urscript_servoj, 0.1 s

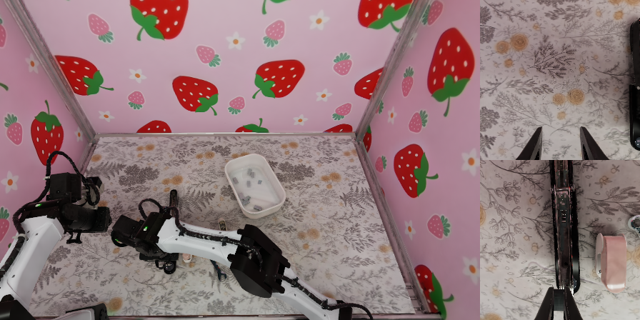R joints 71 137 124 -65 12 69, 205 165 71, 25 11 -96, 1 -99 -11, 12. L joints 10 69 53 -50 3 9, 270 343 142, 41 0 -91, 1 -100 0, 39. Camera -121 -59 885, 64 0 -77, -1 -100 0
servoj([1.2328, 2.3968, 2.1567, -1.1354, 0.2089, 1.2118]) # right
rq_move(224) # right
servoj([0.1674, 1.2087, 0.9265, -0.8759, 0.0577, 0.1555]) # left
rq_move(150) # left

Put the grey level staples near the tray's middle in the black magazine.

servoj([1.2348, 2.3597, 2.0918, -1.0826, 0.1980, 1.1346]) # right
rq_move(233) # right
rq_move(149) # left
